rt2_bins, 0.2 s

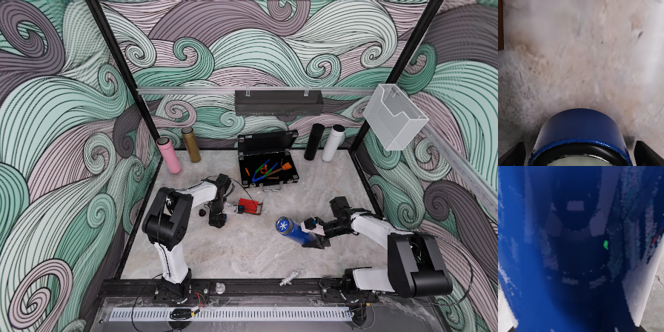R 177 -160 75, -2 79 -62, 100 3 1, 65. L 292 192 19, 1 0 -100, -100 0 -1, 85. Camera -131 56 876, 65 0 -76, 0 -100 -1

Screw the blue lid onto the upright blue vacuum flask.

0 128 128 128 128 128 128 127 128 128 128 128 127 129 130
